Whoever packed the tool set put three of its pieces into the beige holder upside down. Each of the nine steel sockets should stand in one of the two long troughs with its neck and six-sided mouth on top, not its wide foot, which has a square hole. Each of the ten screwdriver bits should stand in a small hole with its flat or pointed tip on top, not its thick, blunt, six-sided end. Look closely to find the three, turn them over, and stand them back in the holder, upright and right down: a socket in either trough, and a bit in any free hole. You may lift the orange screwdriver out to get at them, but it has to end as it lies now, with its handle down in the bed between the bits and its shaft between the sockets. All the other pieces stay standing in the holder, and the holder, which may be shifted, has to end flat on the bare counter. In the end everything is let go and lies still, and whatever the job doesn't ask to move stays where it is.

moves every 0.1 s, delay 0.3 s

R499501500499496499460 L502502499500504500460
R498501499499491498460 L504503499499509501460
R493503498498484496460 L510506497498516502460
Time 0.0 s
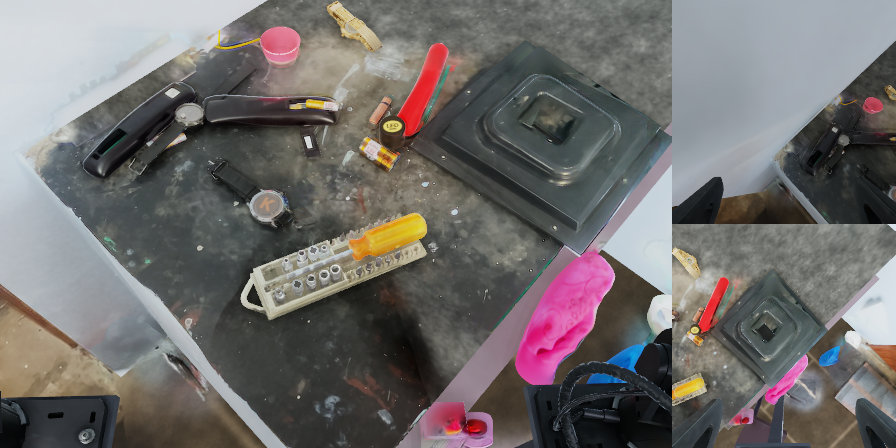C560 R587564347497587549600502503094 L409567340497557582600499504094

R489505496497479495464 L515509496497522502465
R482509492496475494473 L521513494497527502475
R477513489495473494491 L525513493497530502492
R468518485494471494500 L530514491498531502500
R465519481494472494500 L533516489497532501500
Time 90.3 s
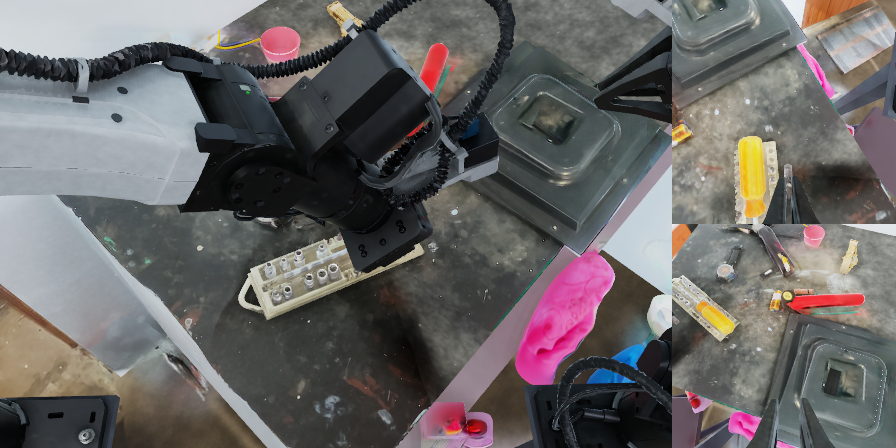C560 R565596343439573530544500590015 L525616316553583520535500406005

R498493494 L493527504496493518496
R497492495 L492527503497495515496
R496492495 L488526502497496512496
R496493495 L489523503498497510496
R498495496 L491521504498498508496
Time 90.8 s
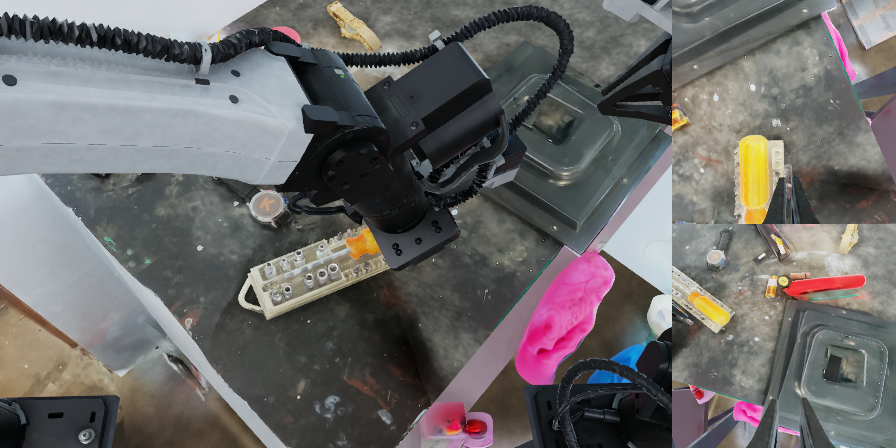C560 R566597343443577530547501588015 L525622319536591520542503409005

R499498497 L493521505498498507496
L494521505498498507496
L493518505498498507496
L493516504499498506496
L491514503499498506496
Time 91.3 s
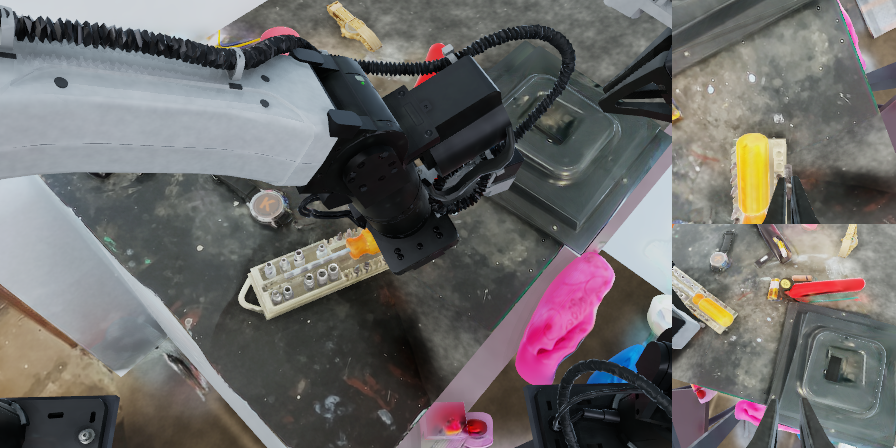C560 R565595341444577530547500588015 L525626319532593519542504409005

L491513503499498505496
L491513503499498505496
L491513503499498505496
L492513502499498505496
L493511501499499505496
L495506500499499503496
L497501500
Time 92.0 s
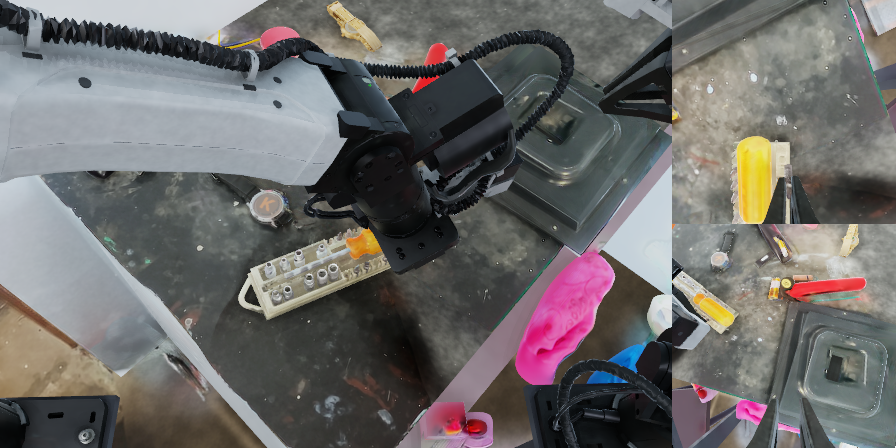C560 R565595341444577530547500588015 L524628320530593519543505410005

L500499500
hold
hold
hold
hold
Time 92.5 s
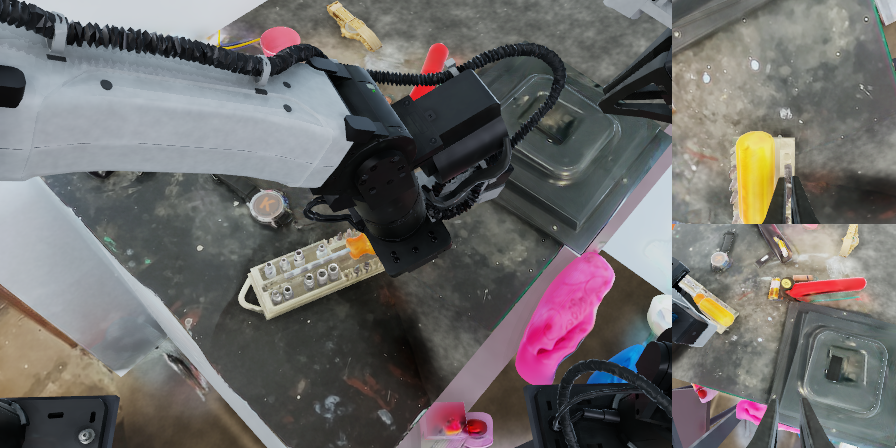C560 R565595341444577530547500588015 L523630320527595519544505410005

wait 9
L503498503
L505498505
L505498505
L502504503
L498510501
L497513501499500503496
L497513501499500503496
L497514500498500503496
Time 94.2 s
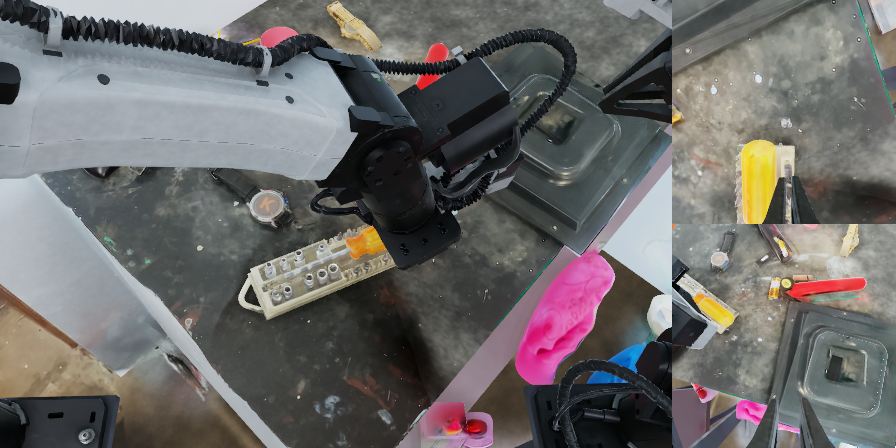C560 R565595341444577530547500588015 L525628321529594520544505410005

L497514499498500503496
L497512499
L497509500
L498508500
L498507500
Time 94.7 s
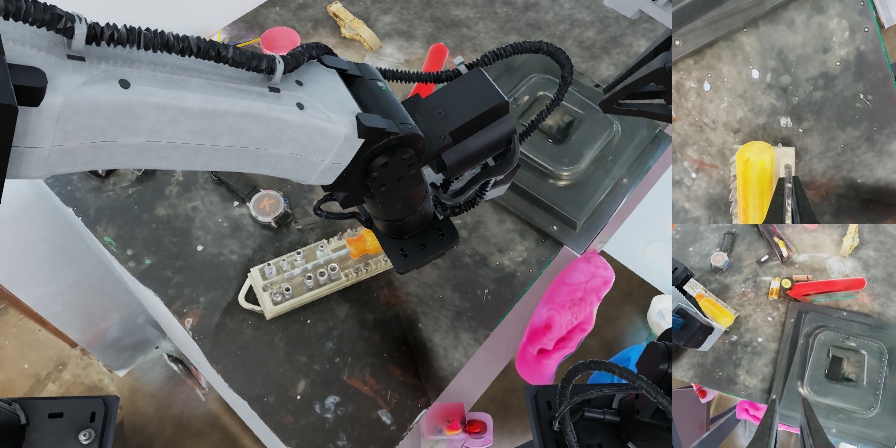C560 R565595341444577530547500588015 L525631321527595519544505410005

L498507500
L498507500
L498507500
L498504500
L499502500
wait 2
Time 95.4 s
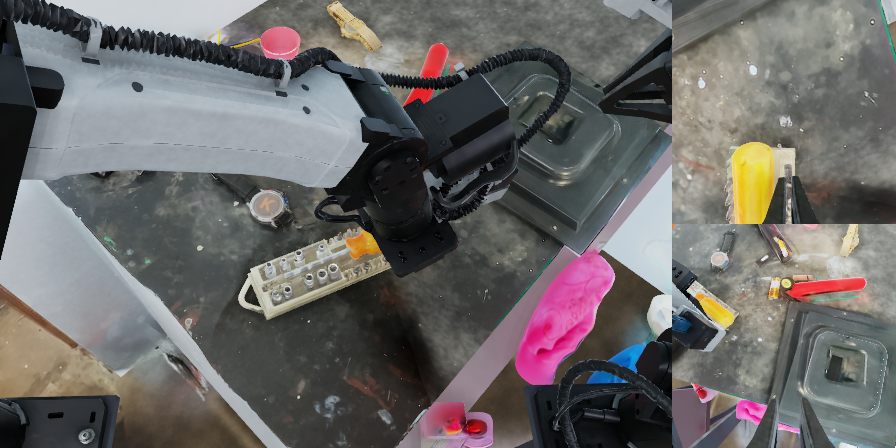C560 R565595341444577530547500588015 L524632321525595518544505410005

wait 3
L497501498
L494503496
L493504498
L492503500
L493502497500501501496
L494501494
L494500493
L492500496
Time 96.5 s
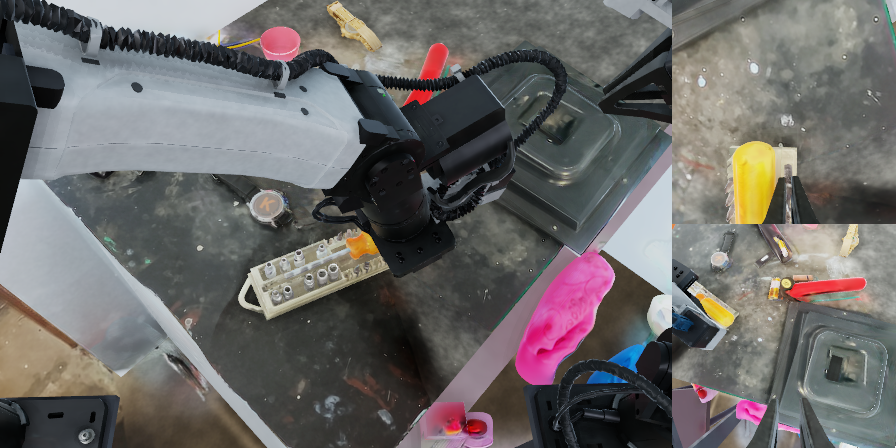C560 R565595341444577530547500588015 L524633321526595518544505410005

L491500498500500502496
L493499498
L495497497
L495497497
L495497497
L496496497
L496495497
L500500500500500500496
hold
hold
hold
hold
hold
hold
hold
L498500498
L497500496
L494499498
L492499499499499501496
L493499496499500501496
L494499493499501501496
L495498493
L493499496
L492499499499499501496
L494498498
L496497498500500501496
L496497498
L497498498
L497500498
L497501498
L500500500
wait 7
L498500499499500502496
L496502497498500504496
L496504498497500505496
L496506498497500507496
L496508499496500508496
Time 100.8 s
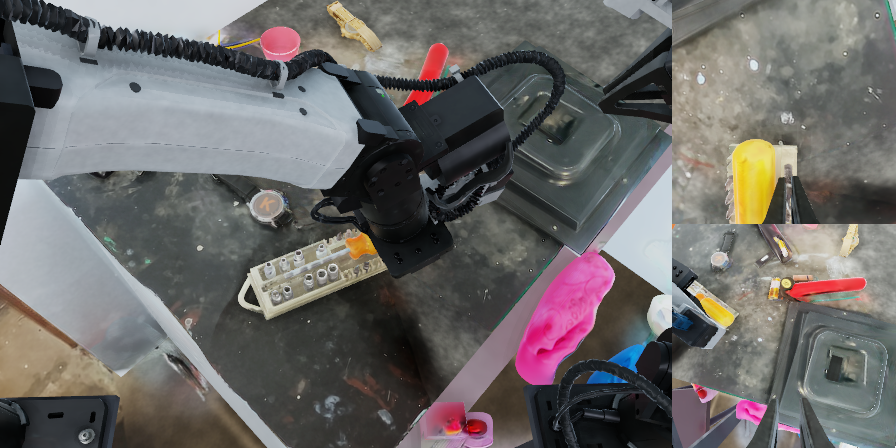C560 R565595341444577530547500588015 L523633321525595518544505410005

L495509499496500508496
L494510499496499508496
L494511499496499508496
L494511499496499509496
L494511500496499509496
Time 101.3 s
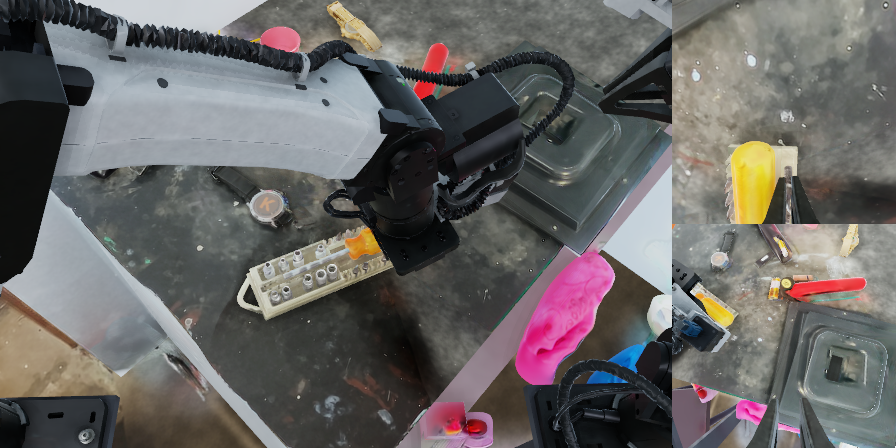C560 R565595341444577530547500588015 L523633321519597515544505410005

L494511500496499509496
L494512501496499510496
L494512501496499510496
L495511501496499510496
L495511502496499509496
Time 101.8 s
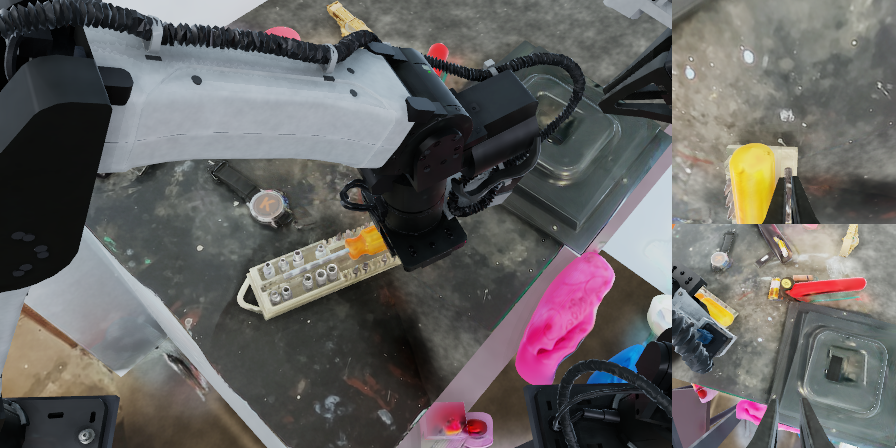C560 R565595341444577530547500588015 L524634321511599511543505410005

L496511502496499509496
L496511502496499509496
L497510501496499509496
L498511501497499506496
L500511501498499504496
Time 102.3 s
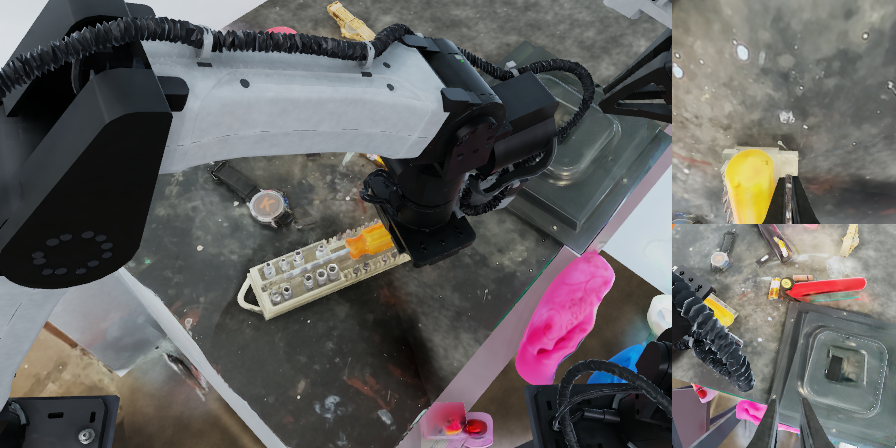C560 R565595341444577530547500588015 L524635321502600506543505410005

L500511501
L499511501
L499511501
L500510501
L500500500500500500496
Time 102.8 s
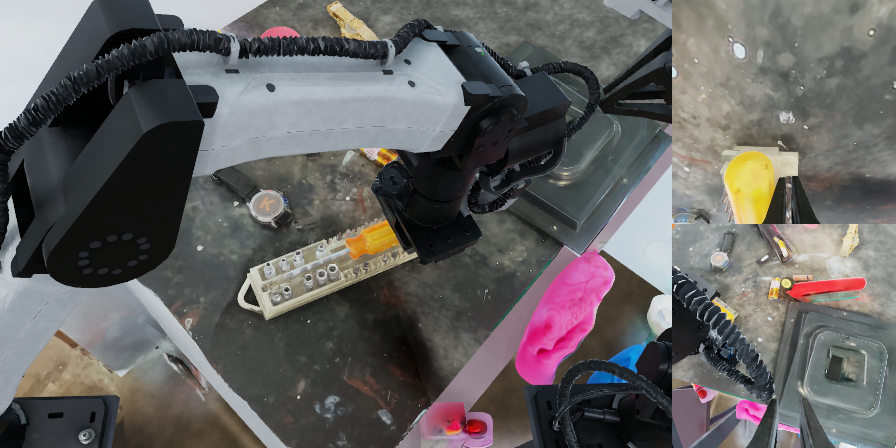C560 R565595341444577530547500588015 L524635321498600504543505410005

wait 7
L500500500500500500514
L500500500500500500506
hold
hold
hold
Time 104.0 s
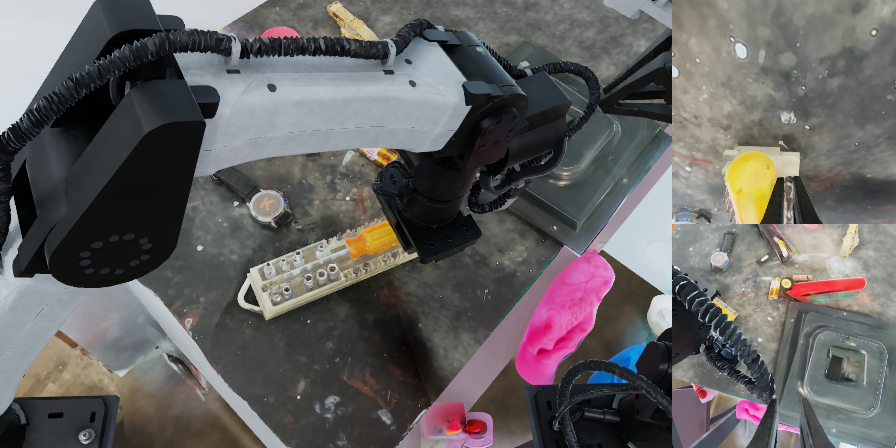C560 R565595341444577530547500588015 L524635321497600505543506410014

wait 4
L499498499
L499496499
L499492498501500499500
L499488498501500498500
L499481497502501496500
L500475496502501495500
L494463497503502493500
L491451499503504490500
L476438501504507483500
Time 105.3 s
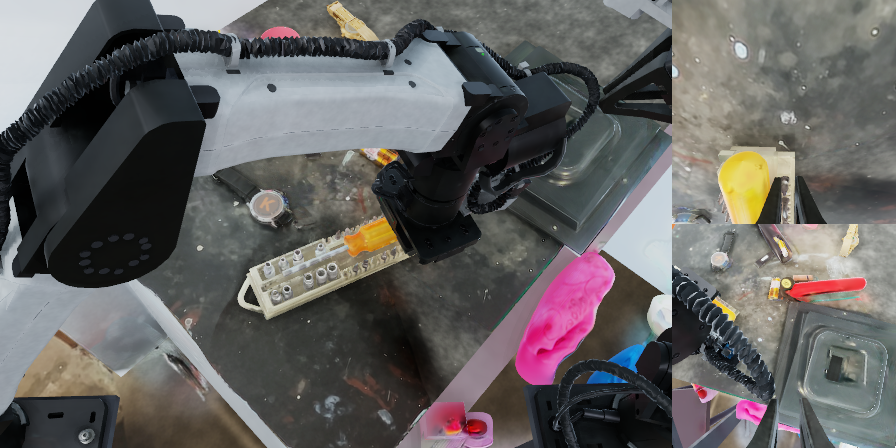C560 R565595341444577530547500588015 L523635321497600505543506410010

L464430505505510477500
L460437507505510477508
L468446509506511477508
L476459507506512480500
L486473502505511485500
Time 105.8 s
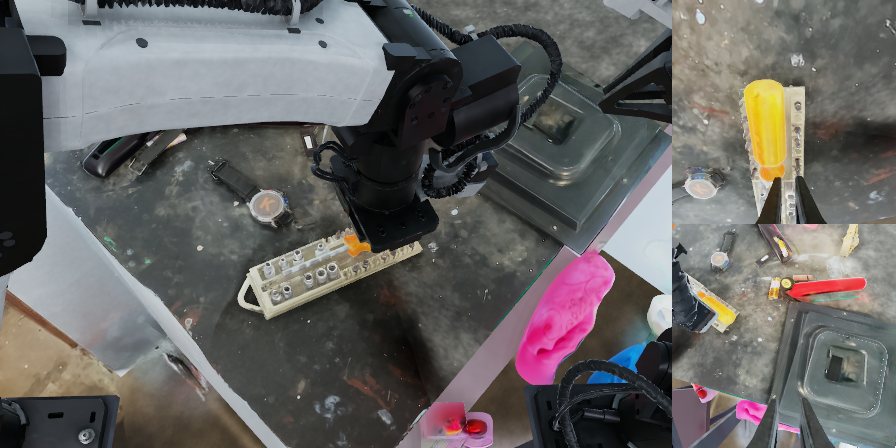C560 R565595341444577530547500588015 L508621320506600505541502409014

L484474502505510485500
L480472503505510484500
L471469504505510483500
L480469504506509485500
L481470502507510485500
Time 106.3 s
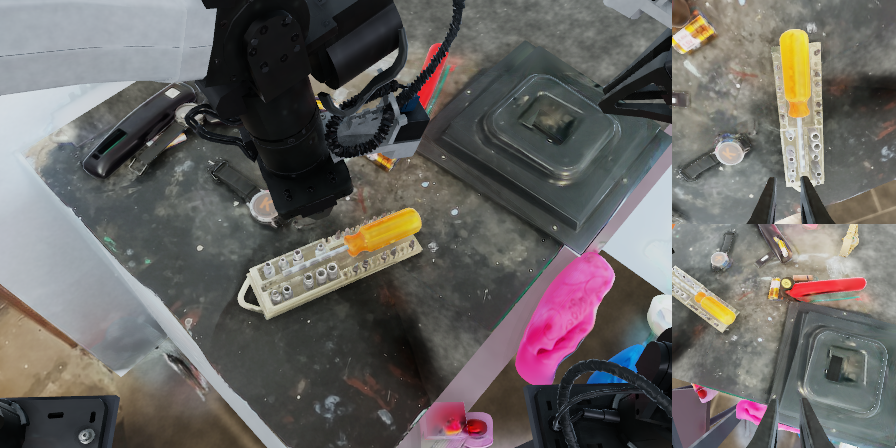C560 R565595341444577530547500588015 L495614321520598505535498406018

L478474500506511485500
L469475500505511485500
L477475502506509486500
L477475499506511486500
L474478494505513487500
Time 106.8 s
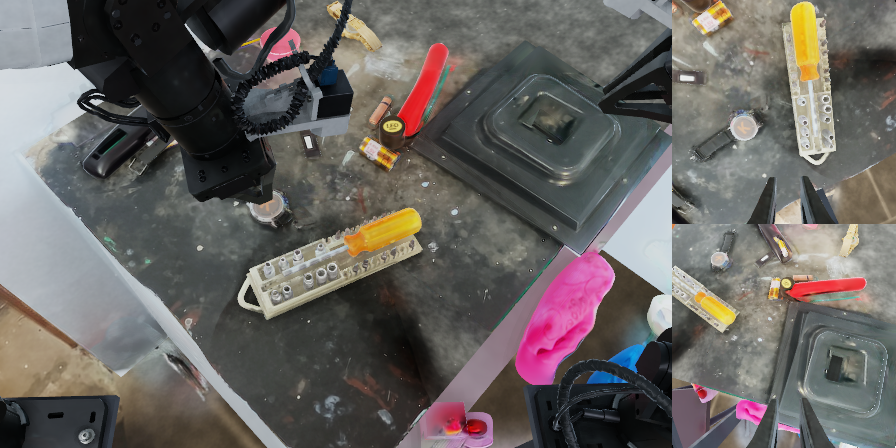C560 R565595341444577530547500588015 L481609324531595506531495405018

L466479494504513486500
L474480492504511488500
L475481489504513487500
L474482487504514487500
L471482487504514486500
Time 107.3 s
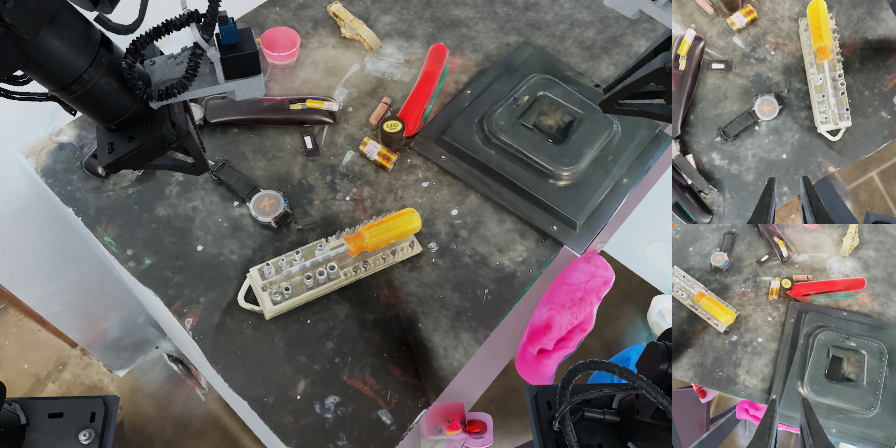C560 R565595341444577530547500588015 L467603328543590509528496404018

L475482487504513487500
L484483484504515487500
L489483484505514487500
L493484486504513487500
L496485488504511488500
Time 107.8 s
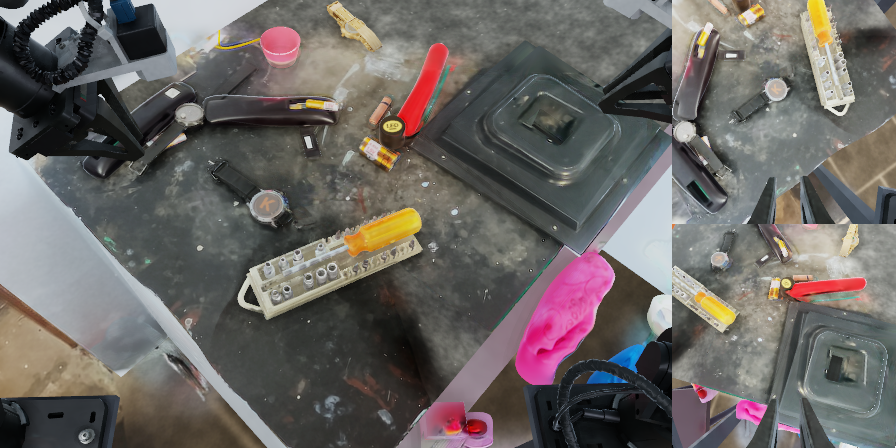C560 R565595341444577530547500588015 L455601328553584507521495402018

L499486489503510489500
L500486491503509490500
L500486492502508491500
L500485493503508489500
L500484494503508487500
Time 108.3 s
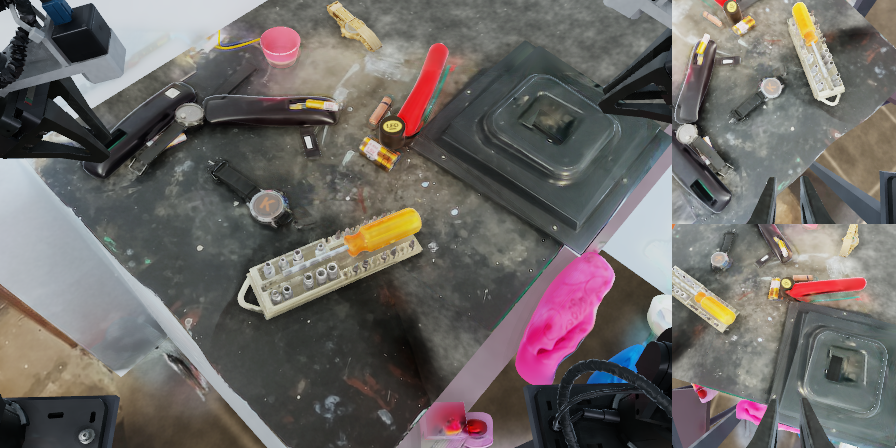C560 R565595341444577530547500588015 L449600327561579505513496401018

L502484494504507489500
L505484494503506491500
L508483494503505493500
L507484494502503494500
L507485495502502494500
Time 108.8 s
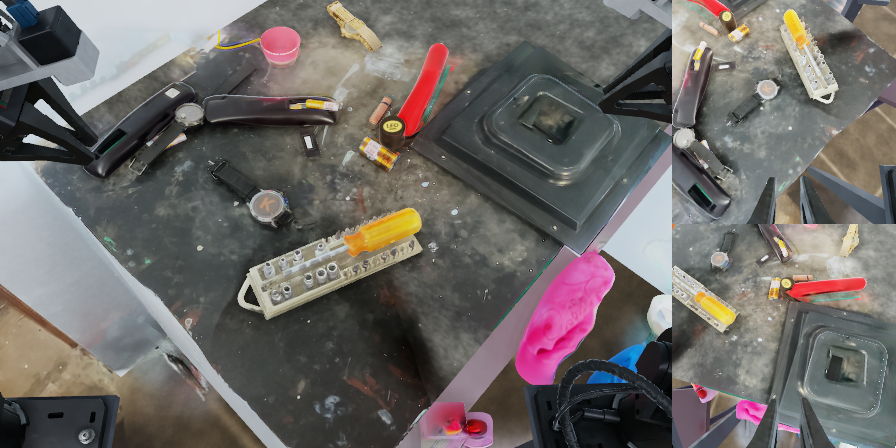C560 R565595341444577530547500588015 L447600326566575502507496400018

L507485495502502495500
L505487496502502496500
L503490497501501497500
L502494497
L501497498
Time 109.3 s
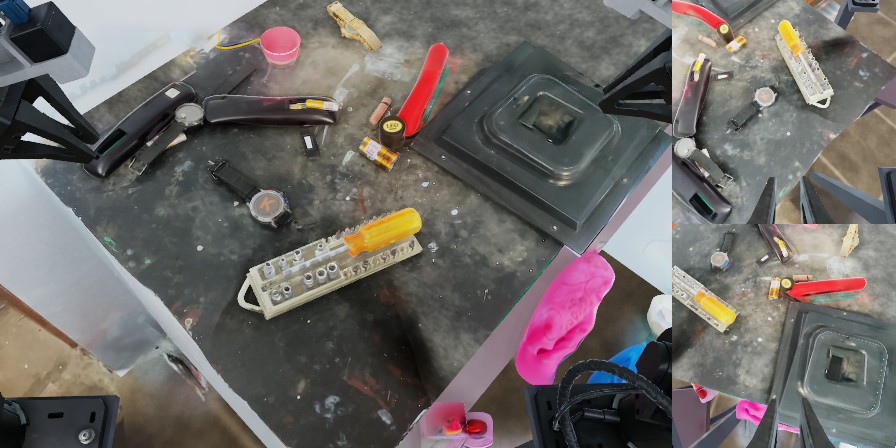C560 R565595341444577530547500588015 L448598326569572501505497400018

L500498499
hold
hold
hold
hold
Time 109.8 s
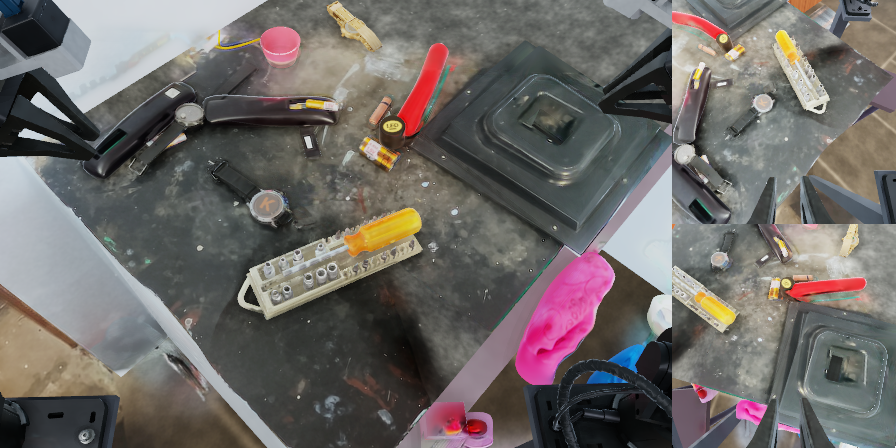C560 R565595341444577530547500588015 L449596325571571501504497400018

hold
hold
hold
hold
hold
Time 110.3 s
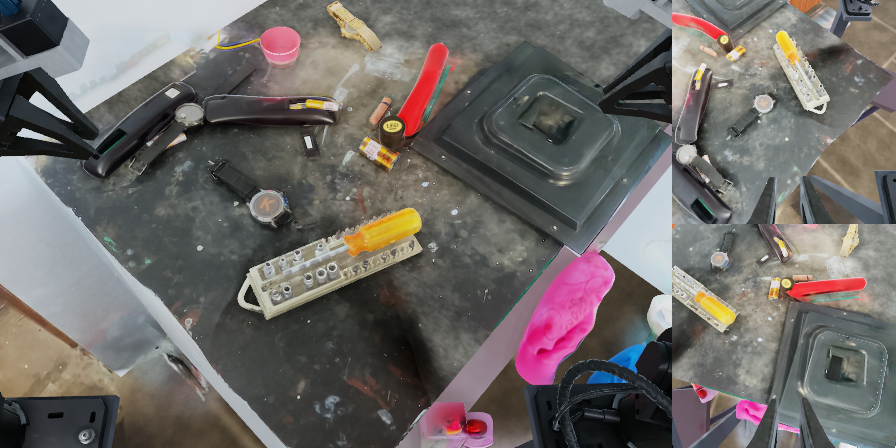C560 R565595341444577530547500588015 L449596325571571501504498400018

hold
hold
hold
hold
hold
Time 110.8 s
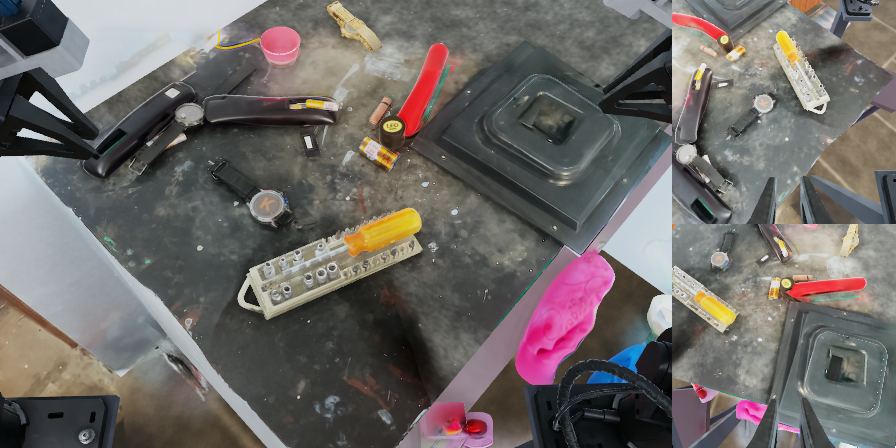C560 R565595341444577530547500588015 L449596325571571501504498400018

hold
hold
hold
hold
hold
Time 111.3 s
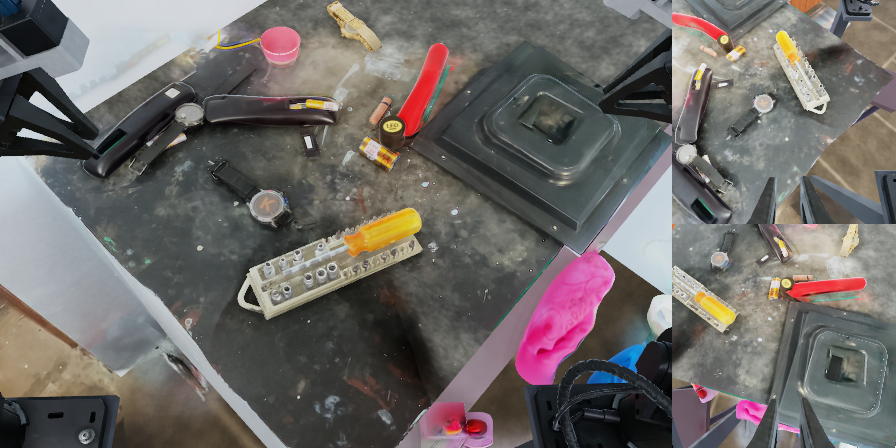C560 R565595341444577530547500588015 L449596325571571501504498400018

done
